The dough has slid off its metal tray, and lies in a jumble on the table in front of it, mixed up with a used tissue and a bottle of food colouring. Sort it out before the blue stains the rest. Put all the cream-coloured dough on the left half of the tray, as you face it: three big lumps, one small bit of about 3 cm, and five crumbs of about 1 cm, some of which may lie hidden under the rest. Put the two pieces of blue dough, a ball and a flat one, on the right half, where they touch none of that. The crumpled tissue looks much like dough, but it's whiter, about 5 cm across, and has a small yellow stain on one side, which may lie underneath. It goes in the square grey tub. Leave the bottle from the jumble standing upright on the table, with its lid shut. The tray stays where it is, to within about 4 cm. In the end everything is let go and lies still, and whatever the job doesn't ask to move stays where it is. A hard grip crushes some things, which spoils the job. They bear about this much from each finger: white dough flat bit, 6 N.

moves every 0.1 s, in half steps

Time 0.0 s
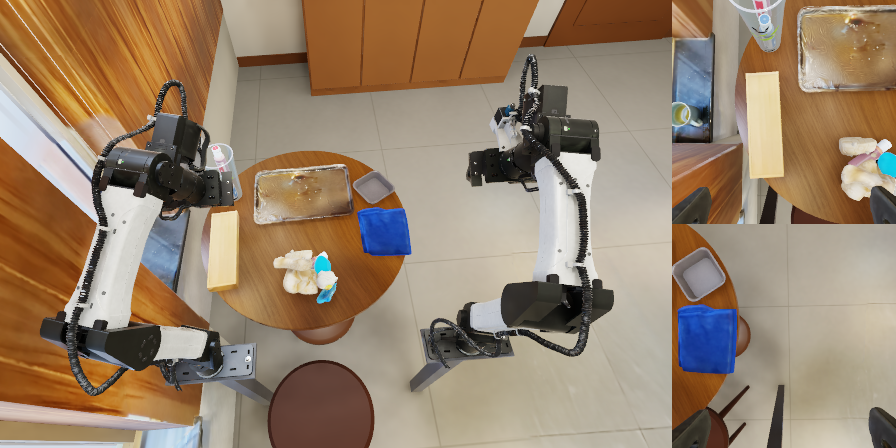C558 R576650373496588548600501507094 L425650360496588548600500509094

L514520496499510502460
L530540491497520501460
L537546489497534503479
L537530489503546505500
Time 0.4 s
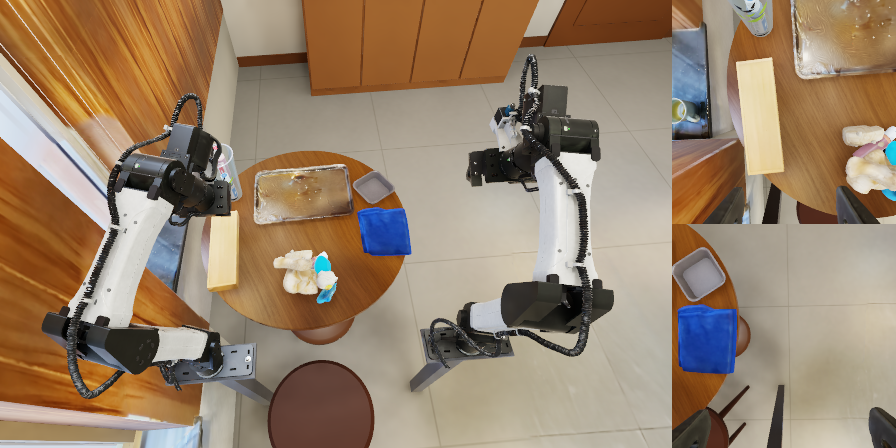C558 R576650373496588548600501507094 L427658359497591542600503501055

L536514492508552502500
L538514491508558502500
L541518490505560504500
L543522490503562503500
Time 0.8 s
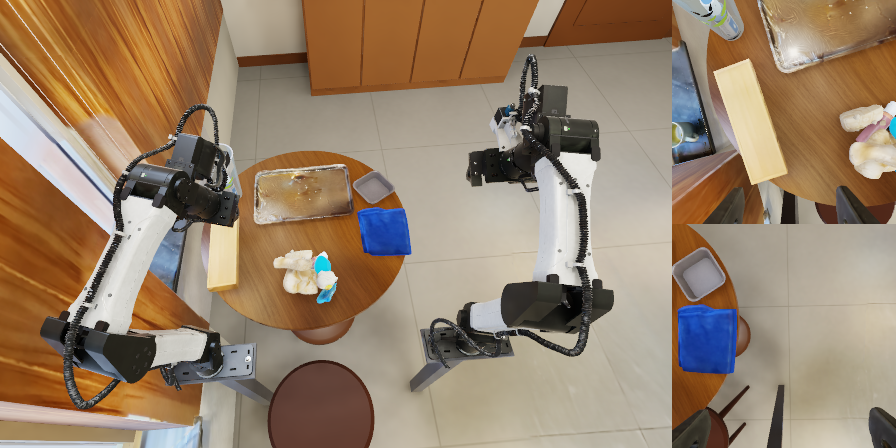C558 R576650373496588548600501507094 L431663358505591541598505478055

L543522490503564503500
L542522488503564503500
L542522486503564503500
L542522486504564501500
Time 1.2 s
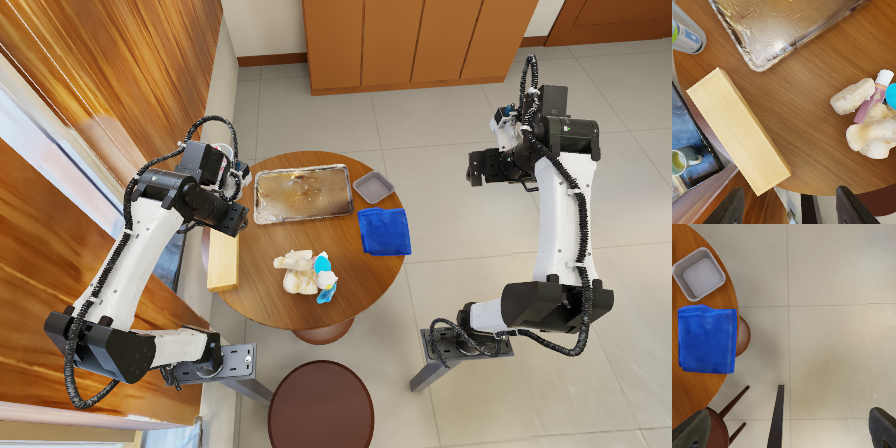C558 R576650373496588548600501507094 L435668357513592536588506453055

L544522487502564501500
L544522487502564501500
L545524485501564503500
L545532485499564502500
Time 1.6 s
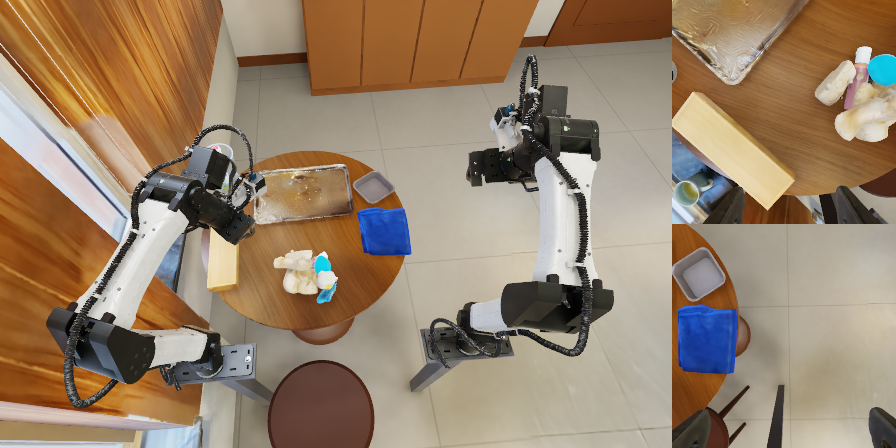C558 R576650373496588548600501507094 L440672355520593531573508432055

L542536486497564503500
L542540486495562503500
L542538486495562503500
L543538484495562503500
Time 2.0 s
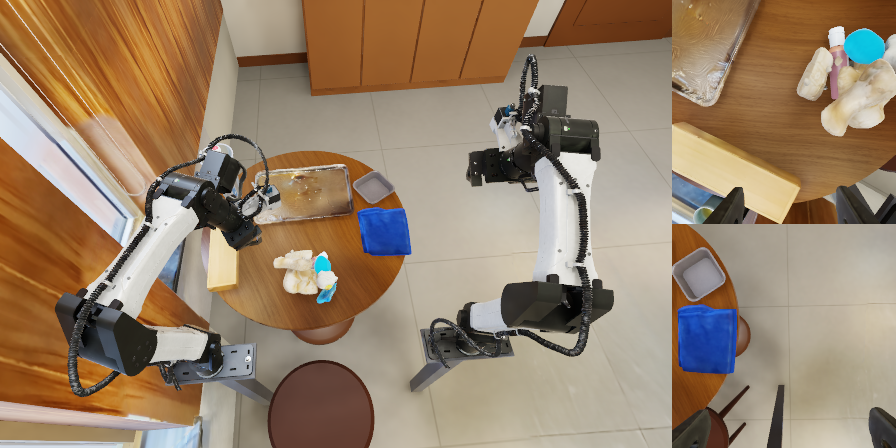C558 R576650373496588548600501507094 L444678354524594523552508415055

L541538482495564503500
L541540482493564502500
L540540479494562500500
L540540479494562500500
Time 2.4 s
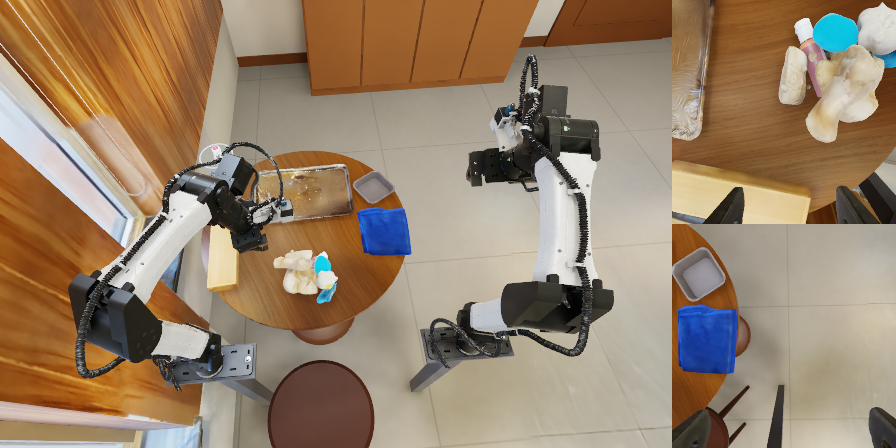C558 R576650373496588548600501507094 L449684353525596514527507404055

L539538477494562500500
L539538477491562501500
L537538476491562501500
L535536475491558501500
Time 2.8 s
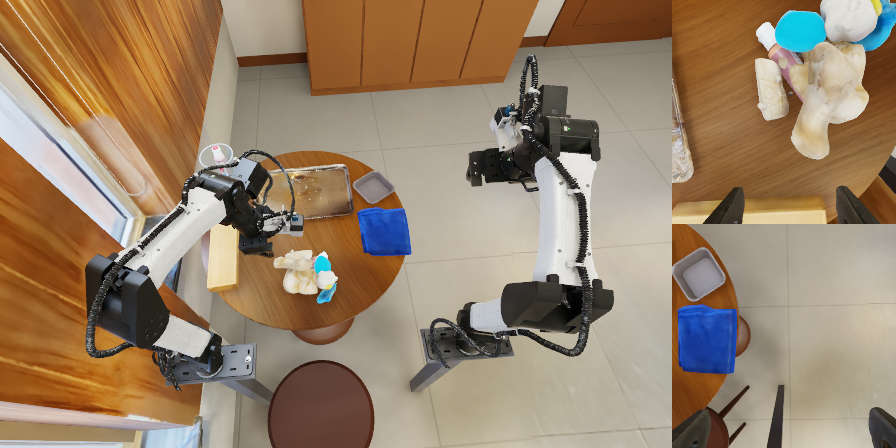C558 R576650373496588548600501507094 L453690351525597504501504400055

L528524477492546500500
L524520478494536498500
L521518479495528496500
L521518479493524496500
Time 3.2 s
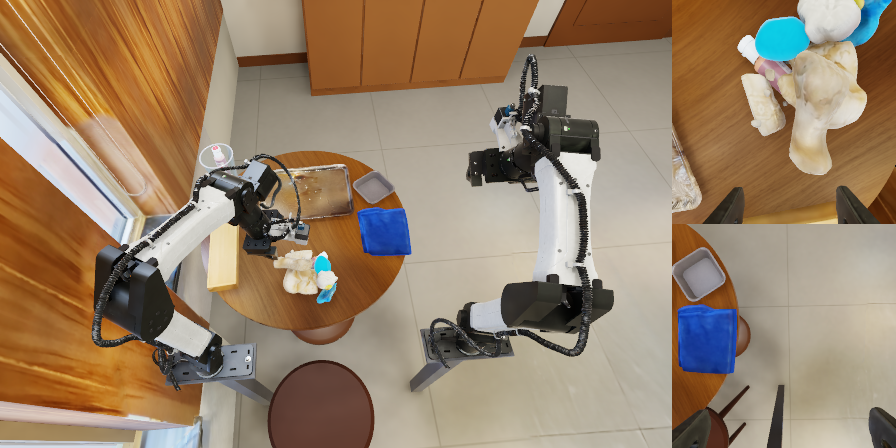C558 R576650373496588548600501507094 L456692351524597501486505401055

L520522477490522497500
L520522477490520499500
L520522475490520499500
L518520476490518499500
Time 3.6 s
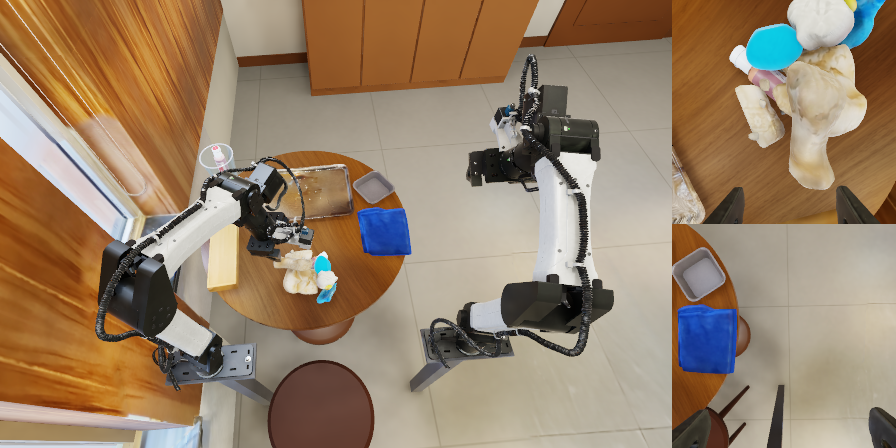C558 R576650373496588548600501507094 L458694351524597499479505402055

L512516476490514497500
L507512477490510497500
L507508477490510497500
L507506479490508497500
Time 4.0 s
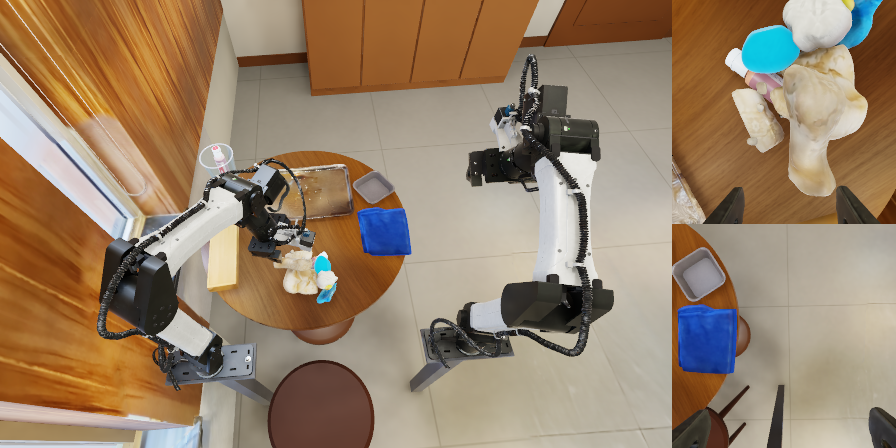C558 R576650373496588548600501507094 L458695351524597499477504403055

L507506479490508497500
L504506480490506499500
L502506482492504500500
L498504485494502500500
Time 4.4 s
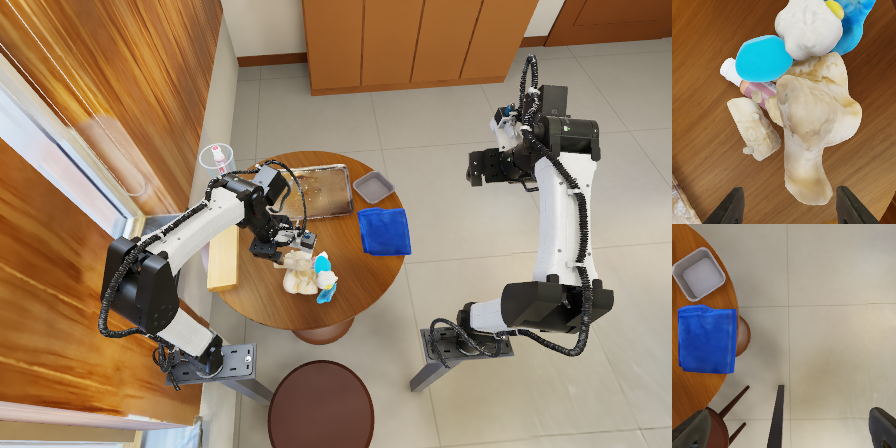C558 R576650373496588548600501507094 L460696349525597496474503403055

L498502487
L496500492
L497498495
hold
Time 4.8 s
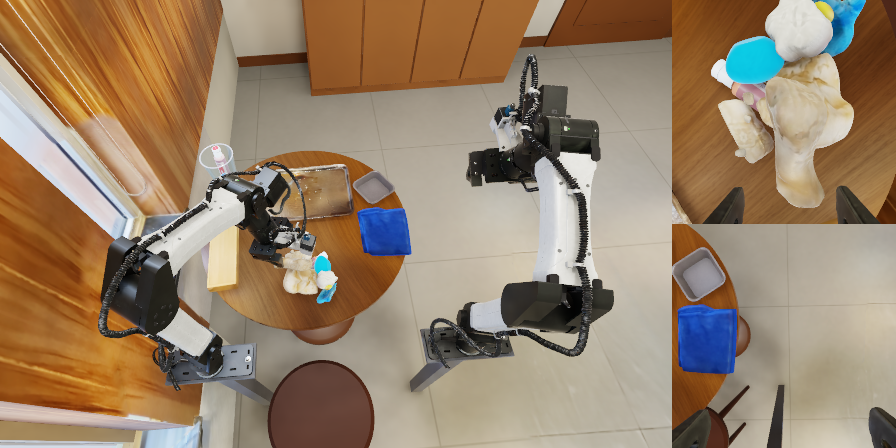C558 R576650373496588548600501507094 L459696348525597494474501404055

hold
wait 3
L500504500
L502510501
L504514501
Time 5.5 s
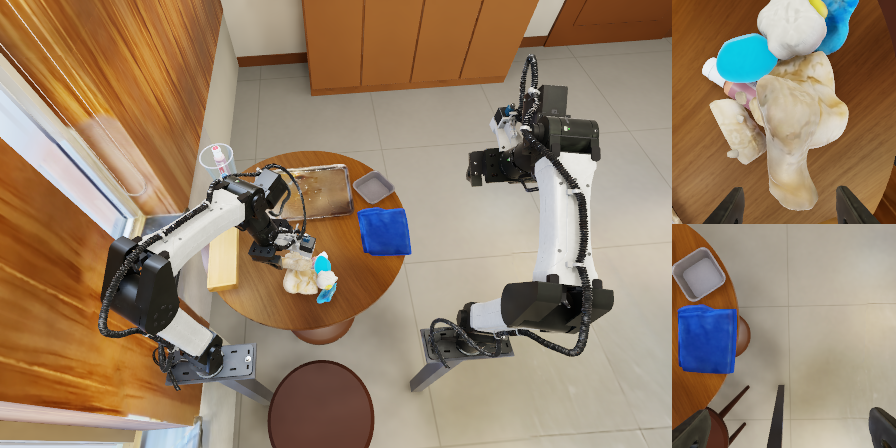C558 R576650373496588548600501507094 L459698347524597492473499404055

L509514505
L512514510
L513516512507498498500
L512516514507498498500
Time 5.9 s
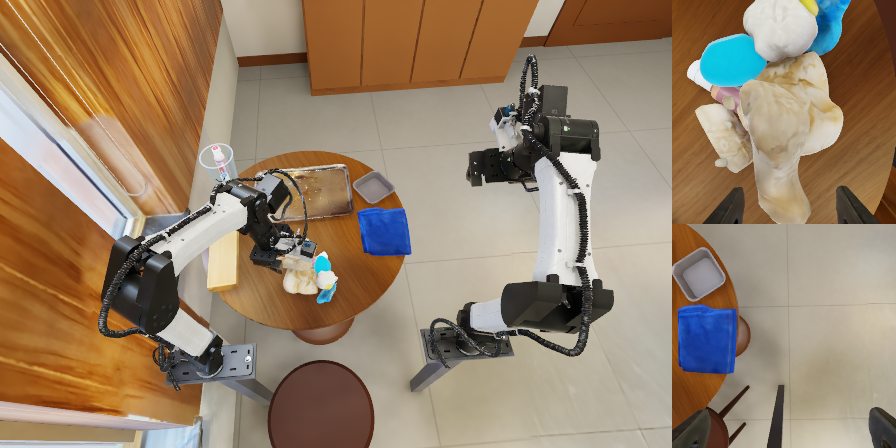C558 R576650373496588548600501507094 L459700345523597491472498404055

L512516514507496498500
L512518516507496498500
L512520516507496498500
L512520516507494498500
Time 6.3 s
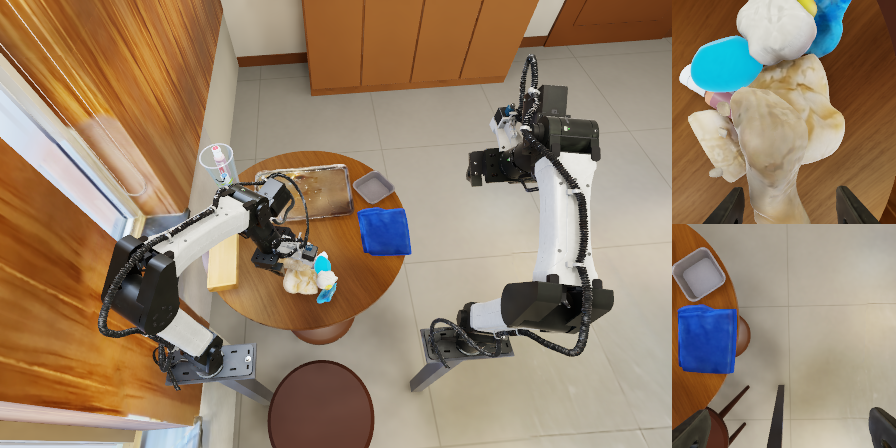C558 R576650373496588548600501507094 L460703344523597491471498404055

L512518516507494498500
L511512518505494497500
L510506520505494497500
L509504519505494497500
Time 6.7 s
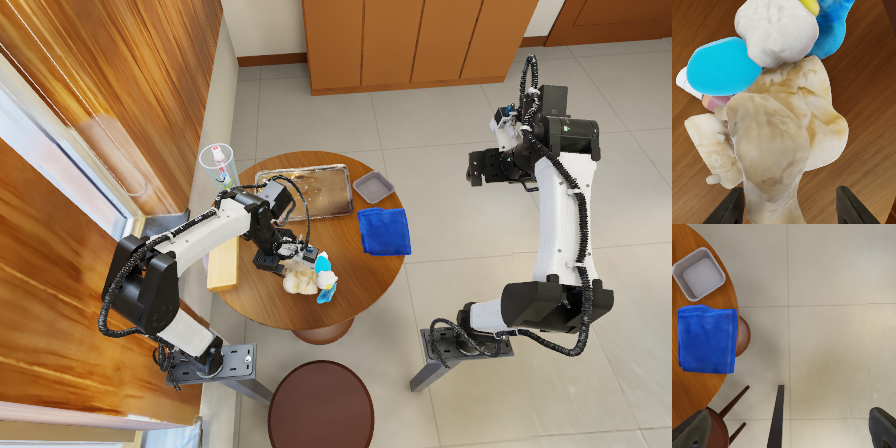C558 R576650373496588548600501507094 L460704344524597491471499404055

L509504519504494499500
L507504517504494499500
L506504514504496499500
L505500512
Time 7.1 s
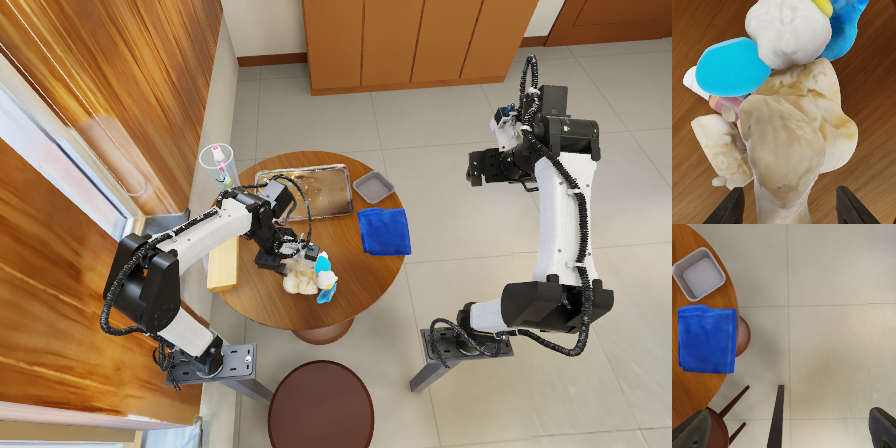C558 R576650373496588548600501507094 L461704346525597493473500404055

L501500509
L501500504
hold
L499500502502500501495
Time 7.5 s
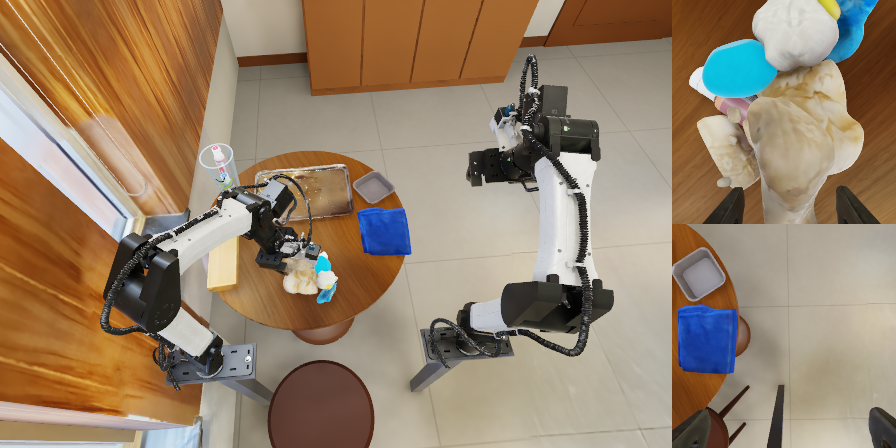C558 R576650373496588548600501507094 L462705346525597494473501404053

L497498501502500501495
L497500501499500502494
L497500501499500502494
L497500501499500502494
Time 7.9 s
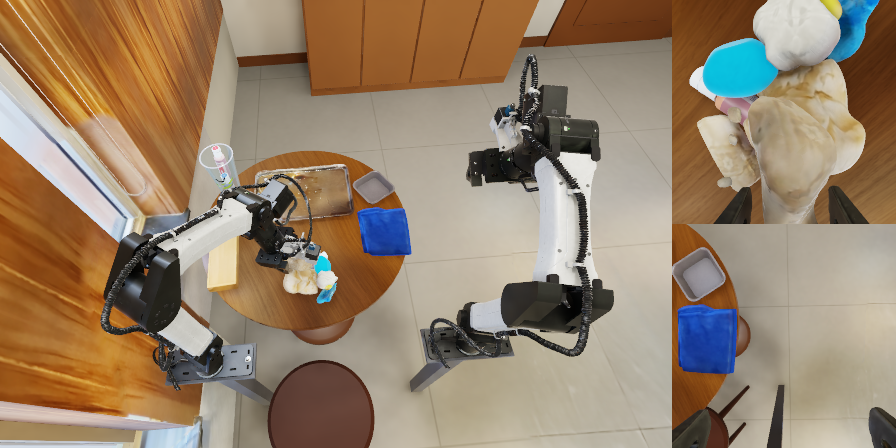C558 R576650373496588548600501507094 L461705346525597494473501404045

L497498501500500500494
L498498499500500500494
L500498500500500500494
L500496500500500500494
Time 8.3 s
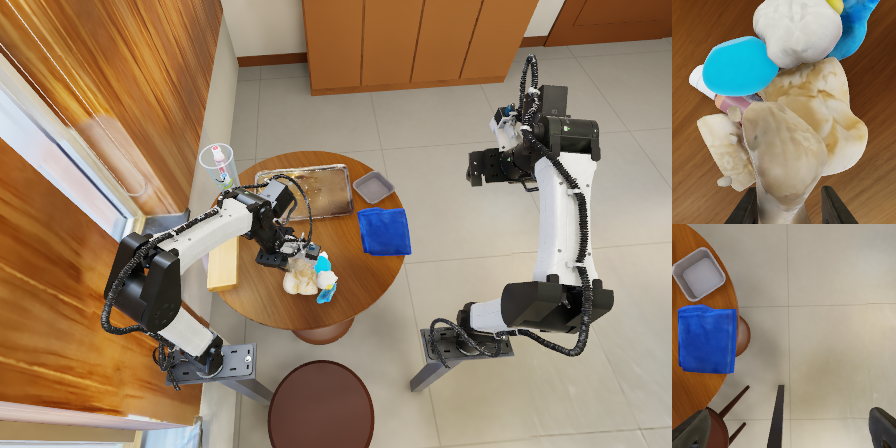C558 R576650373496588548600501507094 L461705347524597494473501404036

L500496500500500500494
L500496500500500500494
L500496500500500500494
L500498500500500500494
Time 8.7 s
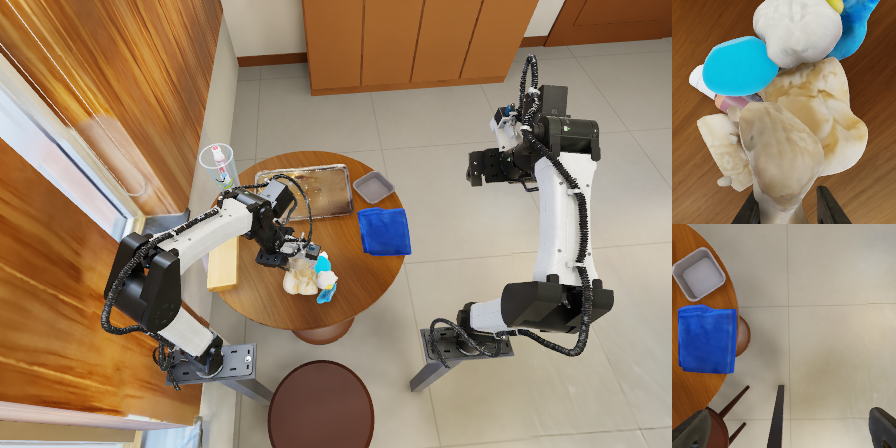C558 R576650373496588548600501507094 L461705347524597494473501404032

L500496500500500500495
L500498500500500500495
L501498498500500500507
hold
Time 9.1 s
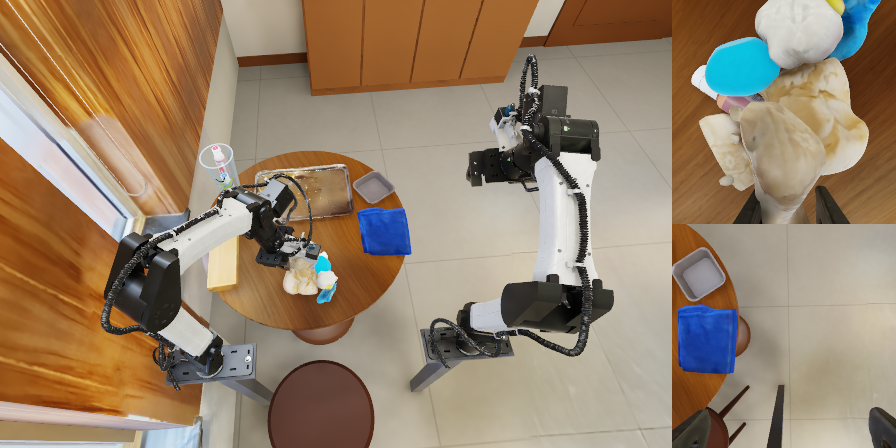C558 R576650373496588548600501507094 L461705347524597494473501404030

hold
hold
L492476518500494500500
L486452539500490500500
L480454563501474498500
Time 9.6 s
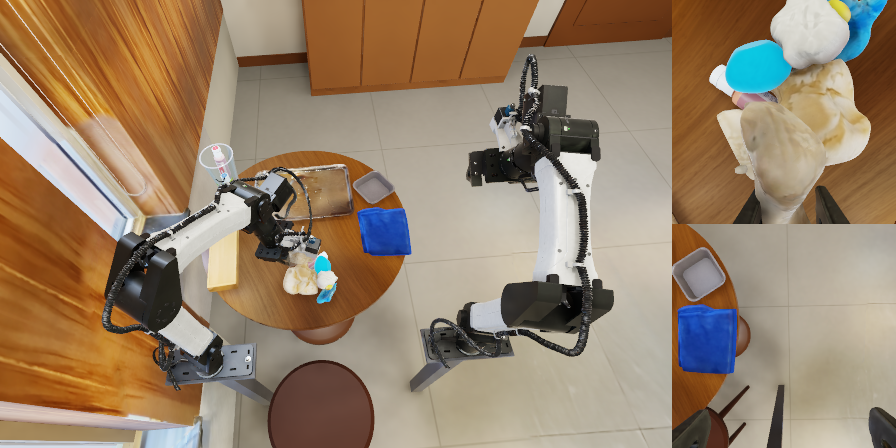C558 R576650373496588548600501507094 L462699351526597497476503403030

L472476571498462499500
L468502563494454500500
L470510564494450500500
L473506571498446499500
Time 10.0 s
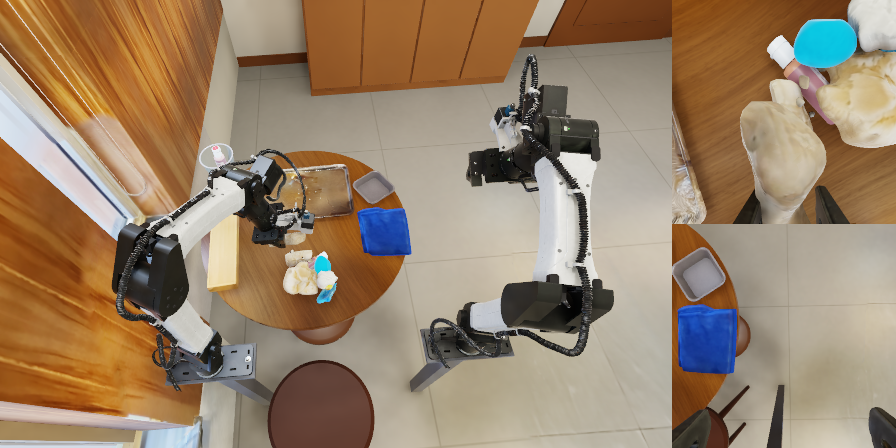C558 R576650373496588548600501507094 L457698361526597500497501400030

L474502582501444498500
L474500588503444497500
L475502593506444495500
L475502593508444496500
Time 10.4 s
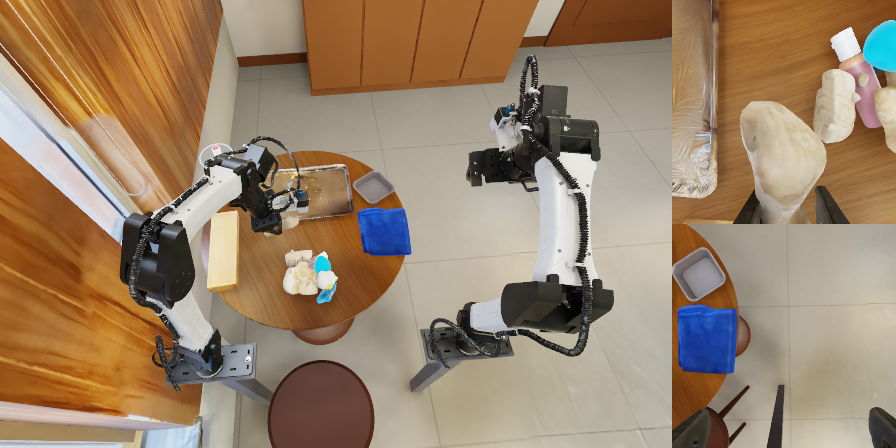C558 R576650373496588548600501507094 L453698371525597505524499403030

L476502595508442496500
L476500597508442496500
L473500599509442497500
L471500598509442497500
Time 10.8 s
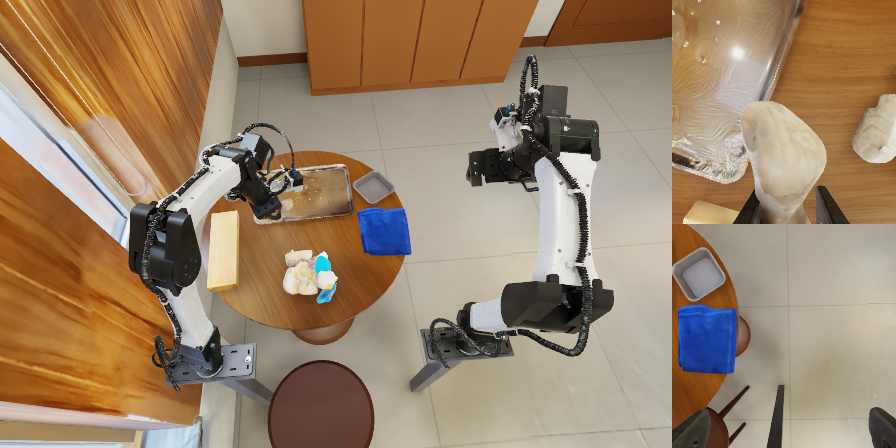C558 R576650373496588548600501507094 L450698382523597512548500412030

L471500600509442497500
L471500600509442497500
L470500602509440497500
L467500599509440499500
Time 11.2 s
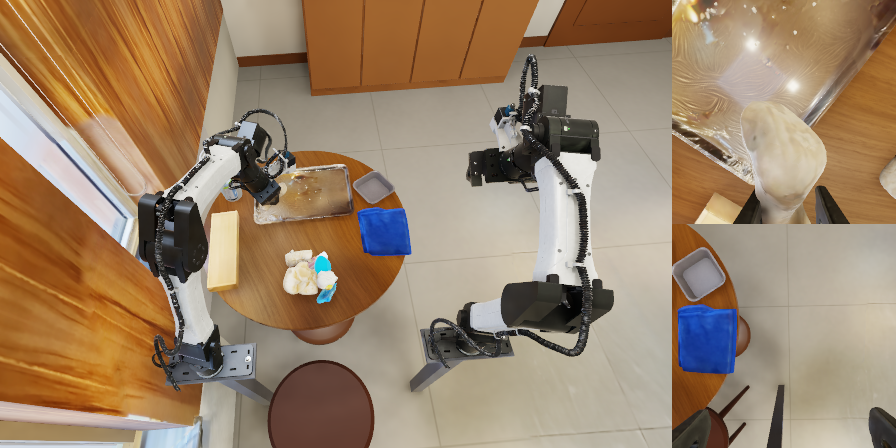C558 R576650373496588548600501507094 L447697395519596519570500428030

L467500599509440499500
L464502596507440498500
L463504591505440497500
L460508586503440497500
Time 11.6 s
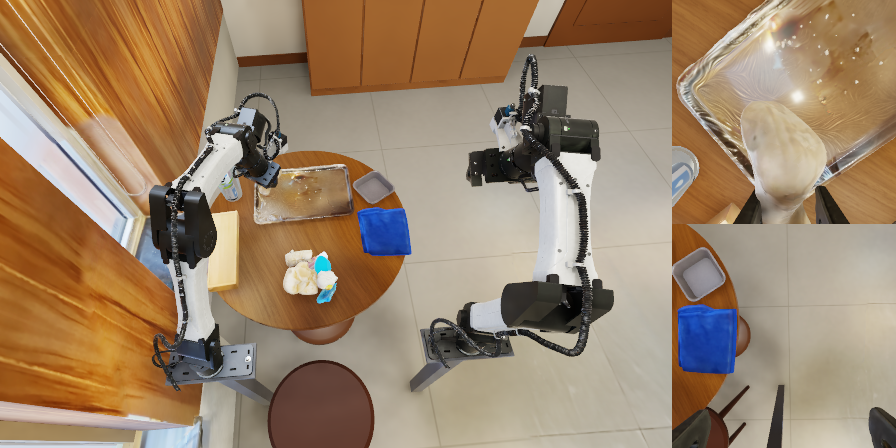C558 R576650373496588548600501507094 L445696409514595527586501450030

L457510583503440499500
L459524577503440499500
L458534573502440501500
L464556556500440500500
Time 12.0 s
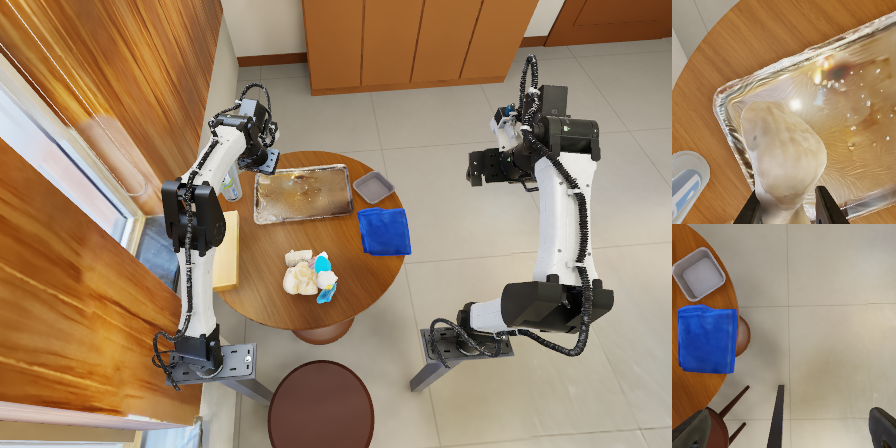C558 R576650373496588548600501507094 L442699420509595530597500474030

L467568544500440500500
L471554531502454501500
L478550531508458500500
L483550528510464501500
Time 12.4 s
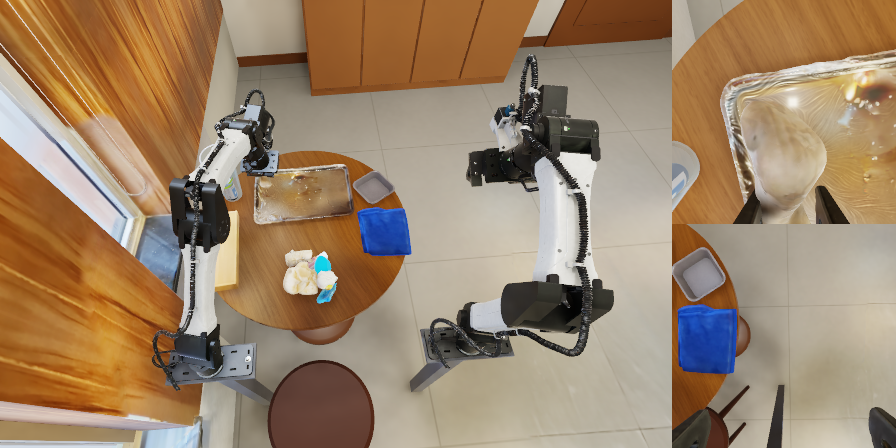C558 R576650373496588548600501507094 L439706421502596528600499495030

L484556524508466500500
L485548527510470501500
L487536527510478501500
L490538526510486503500
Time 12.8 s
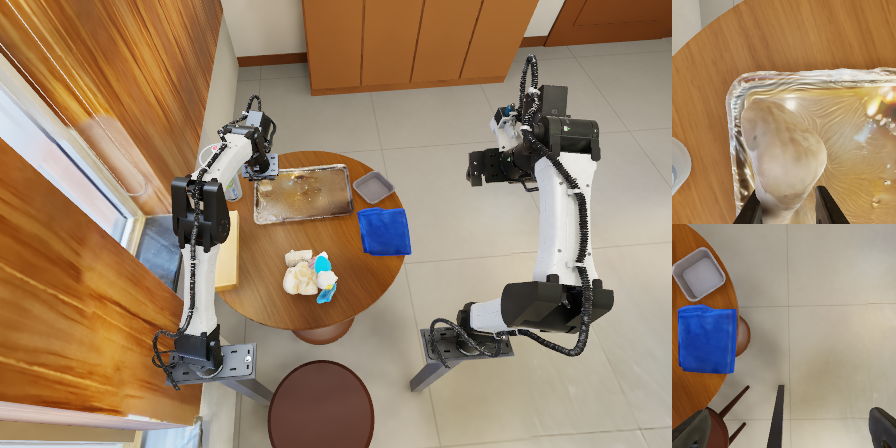C558 R576650373496588548600501507094 L438710422499596529600498508030

L491540522508492502500
L492544518505494504500
L492546518505496504500
L492544518505496504500
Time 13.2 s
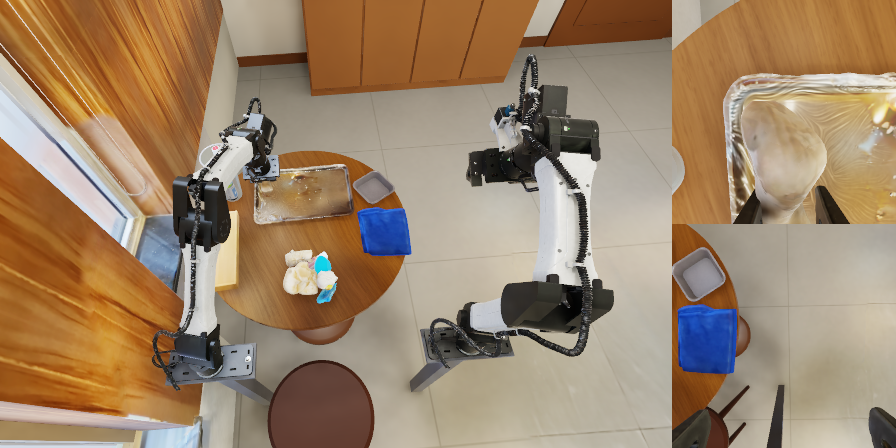C558 R576650373496588548600501507094 L438713423499596530600498509030

L493544517505496504500
L493538517505496504500
L493532517505496504500
L493528517507496504500
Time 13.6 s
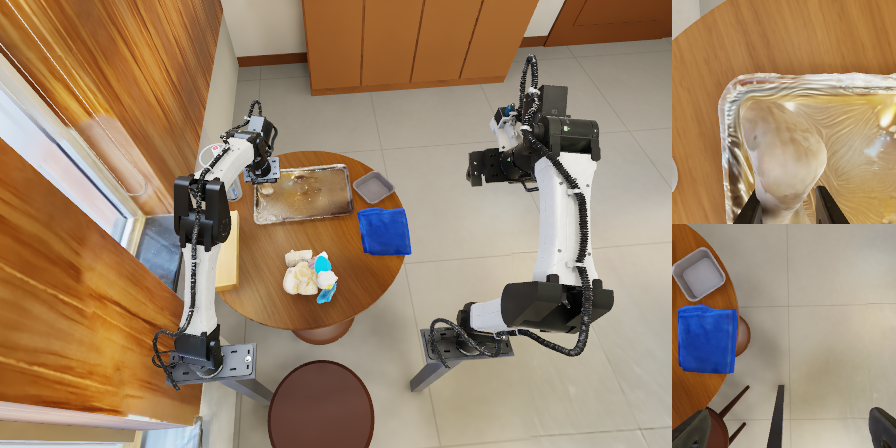C558 R576650373496588548600501507094 L438715423499596530600498510030

L491526516507498504500
L491526514505498504500
L493520515505498504500
L493516515505498504500
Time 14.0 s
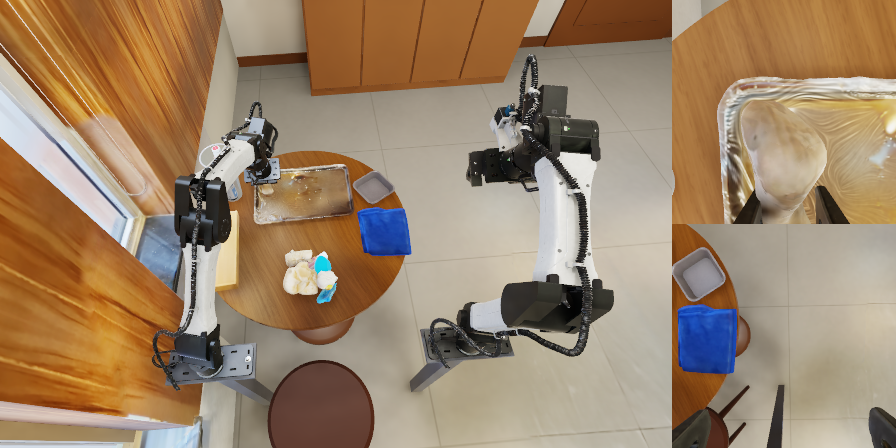C558 R576650373496588548600501507094 L438716424498595531599499510030

L495514511
L496510505
L497504503
L497504501
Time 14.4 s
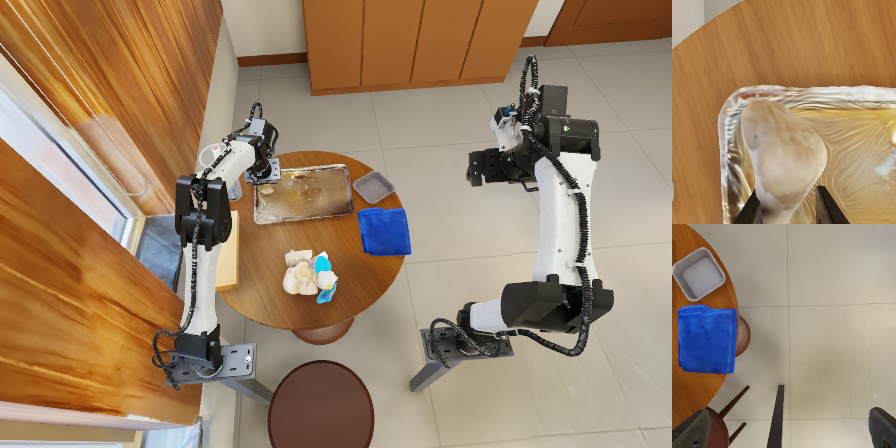C558 R576650373496588548600501507094 L437717425497595532599499510030

L498504499
L498504499
L499504497
L499504497
L499504497
L499504497
L501504498
L501504498
hold
L499504497
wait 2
L501504498
hold
R475514492498496499476 L501502498498500499514
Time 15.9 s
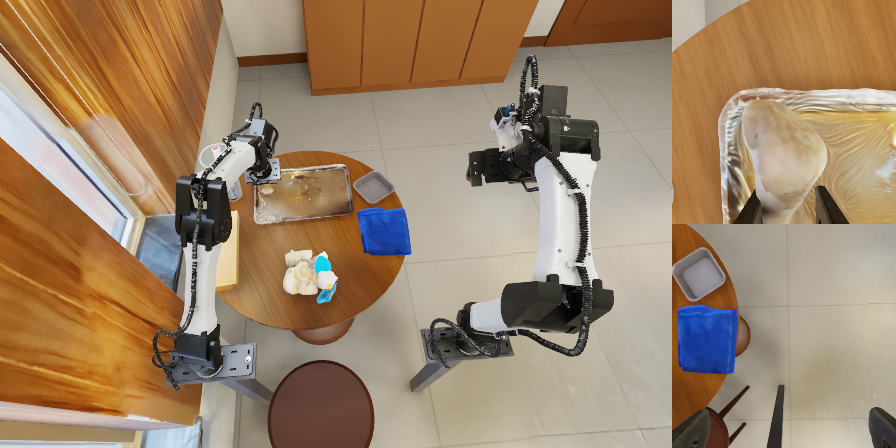C558 R575651373496588547600501507089 L437718425497595532599500511033

R449530482494492500476 L499502497498500499514
R430540476492488500487 L501498498500500500508
R429534473494488500500 L501456496
R434528475496490499500 L499420496
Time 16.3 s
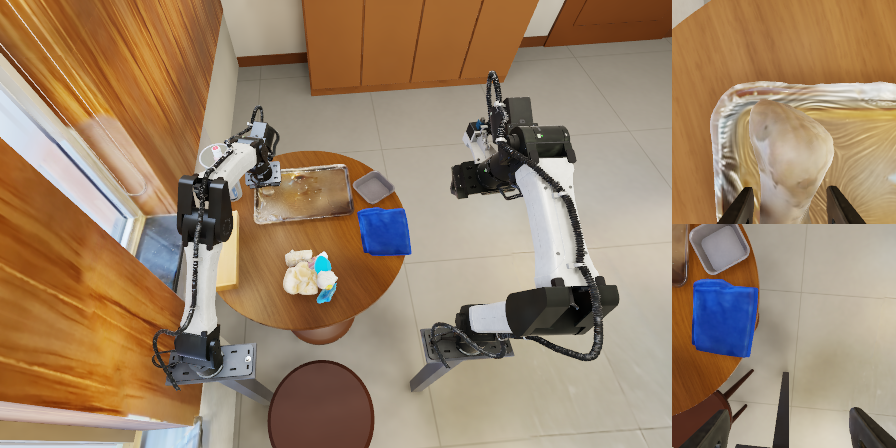C558 R564658369490592539598503518071 L437720424496595530599500511043

R436530476496490499500 L498392493506500500500
R459520485 L500390500509500499500
R459520485498496499500 L495380484513500498500
R453522483498494499500 L489370463515500498500
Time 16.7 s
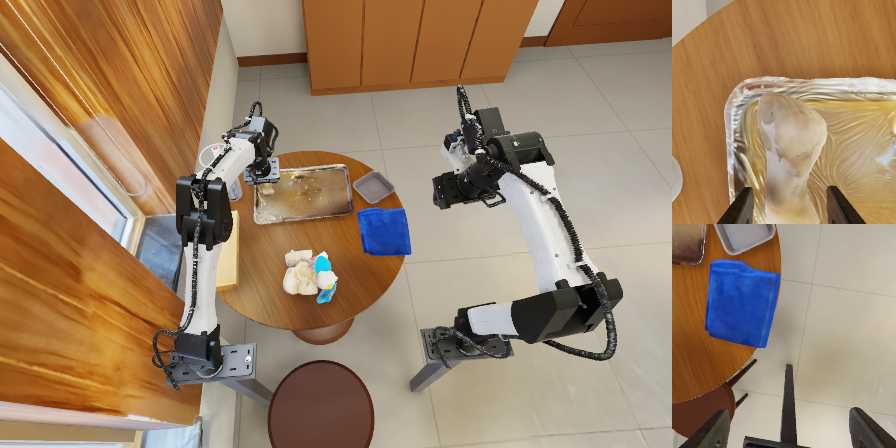C558 R555663366488593534597503525071 L437714422496596529599501511043

R436532476494488498500 L486358450517500499500
R455522482496494499500 L490374463517500499500
R457522484496496499500 L488388458517502499500
R452528485496494499500 L484406445515502500500
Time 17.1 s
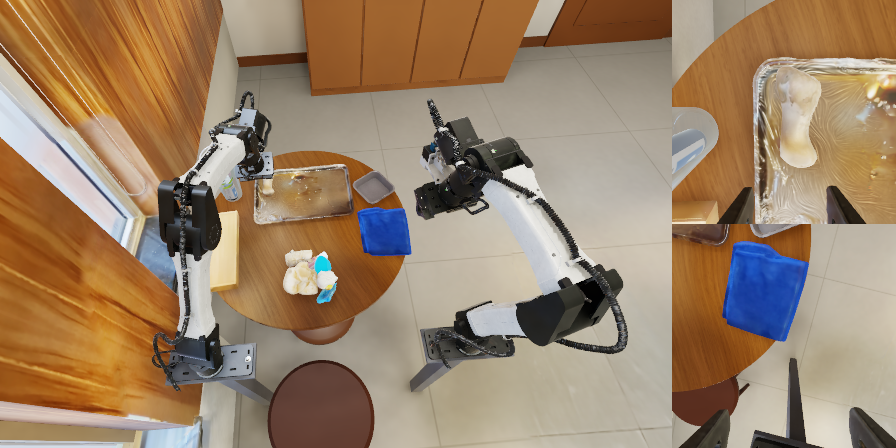C558 R546667362486595529594504533071 L435702415496595532599500511043

R437540480492488498500 L480404431513502500500
R454532488492494498500 L488404458517502499500
R453534489492494498500 L489394463521502498500
R447536488492494498500 L486400452519502500500
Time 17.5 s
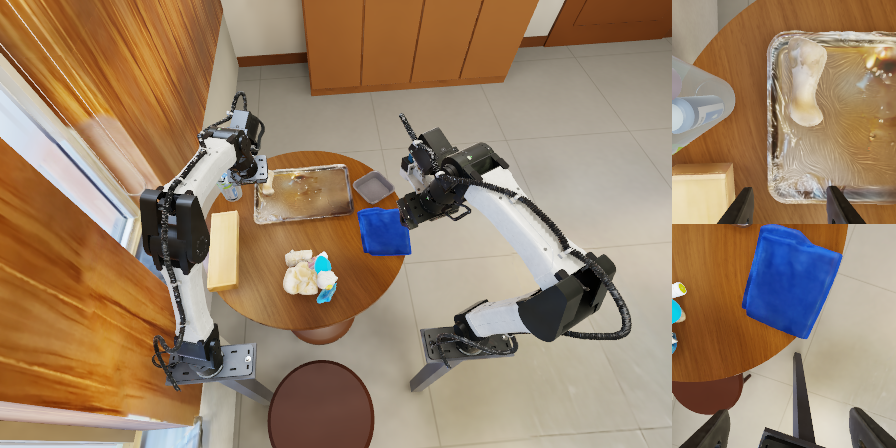C558 R536672359484596523591505541071 L433695406496594534599500511043

R435544480488488498500 L480400435518502502500
R454534488492494498500 L485408453518502502500
R452536487490494499500 L484406451518504502500
R445536481490490499500 L482410444515504500500
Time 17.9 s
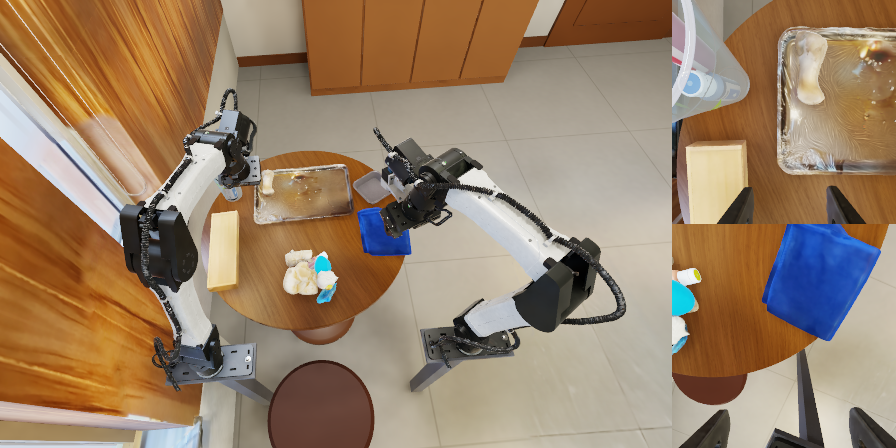C558 R528677356484597517588506547071 L431686399496592539599499511043

R431544474487486500500 L477410428512504502500
R448536479489490501500 L481418442512504502500
R447536481489492501500 L479416439514504502500
R440536477487490502500 L477420434511504504500
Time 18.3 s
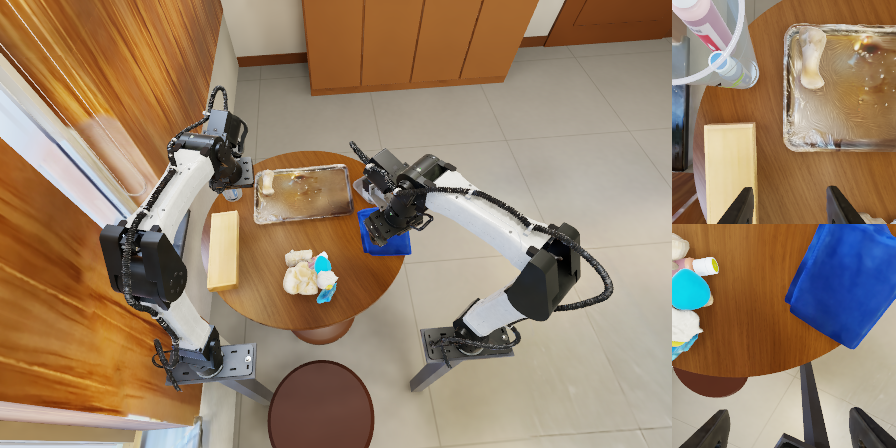C558 R520683354485598512584506554071 L430678392496591542599499511043

R425544470483484501500 L473416420511504504500
R443534476487488502500 L476424436511504504500
R442530478489490503500 L477424434511504504500
R436526478488488505500 L476426430510504503500
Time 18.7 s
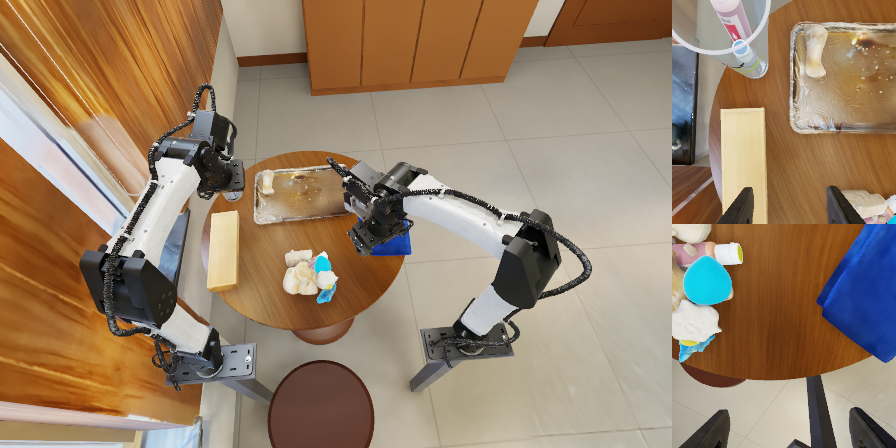C558 R511689350486599504579509560071 L428669383496589545599499511043

R421534471484484503500 L473422418510504503500
R436524478488488505500 L477432432510504503500
R435520480488490505500 L478430428511506504500
R432518477487488507500 L477430426509506505500
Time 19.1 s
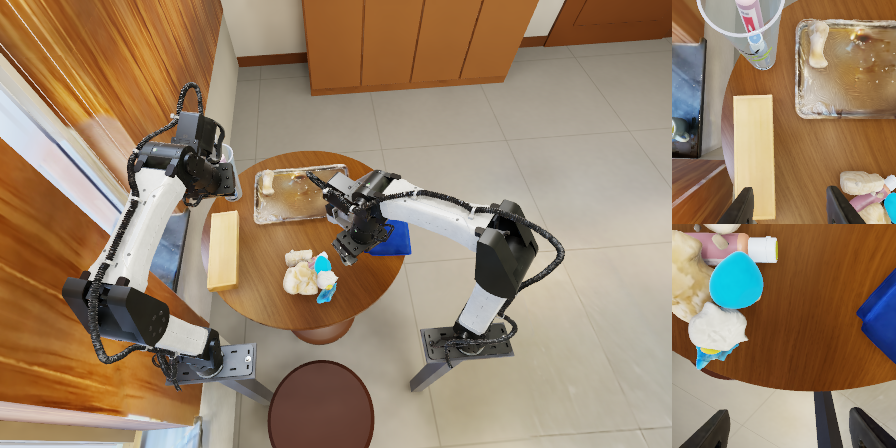C558 R502695347487599498574512566071 L425662375496588547599499511043

R422526474486486504500 L474424421511504504500
R439524475486488504500 L477428432511504504500
R448522478489490503500 L481426440514504502500
R458516481491492503500 L483430447514504502500
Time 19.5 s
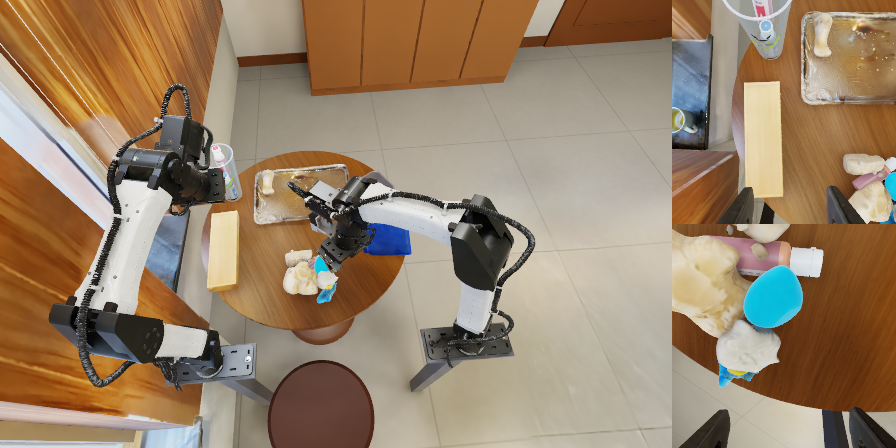C558 R494700345487599492570515570071 L423656367496588548599499511043

R458516481492492504500 L485434449514504502500
R464516480492492504500 L484436451514504502500
R469514484492494504500 L487438456514506502500
R471510487492494504500 L487442462514506502500
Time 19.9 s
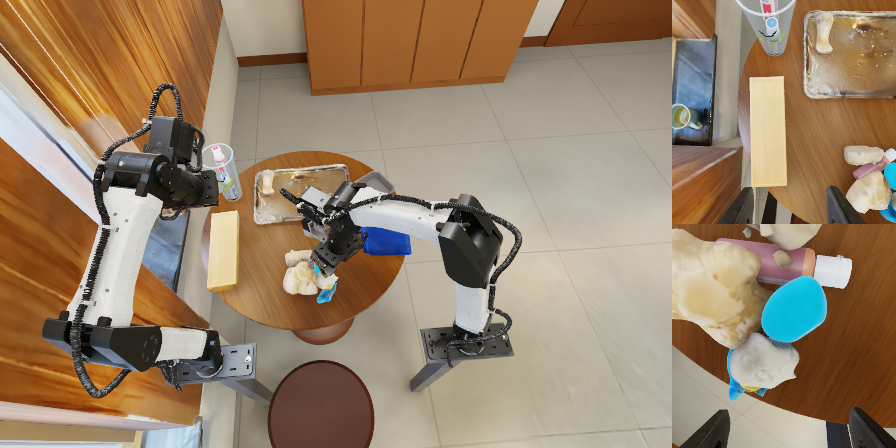C558 R490703343487599489568517571071 L421652363495587548599499511043

R473508487493494502500 L488446465514506502500
R475508486493494502500 L490448465514504502500
R476508484493494502500 L492448466514504502500
R478508485493494502500 L492448466516504501500
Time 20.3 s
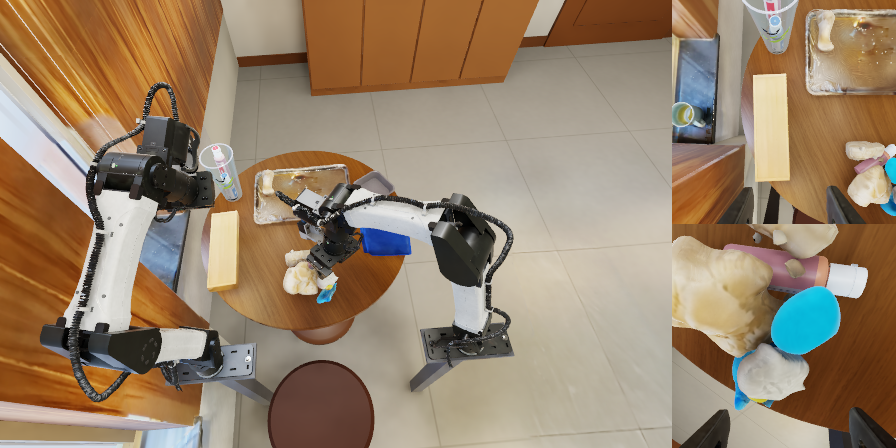C558 R488705343487598488567518572071 L421651361495587549599500511043

R481506486493496502500 L492450470516504501500
R485502487495496503500 L494454473515504500500
R489500488495496503500 L495458477514504502500
R489500488 L493460481514504502500
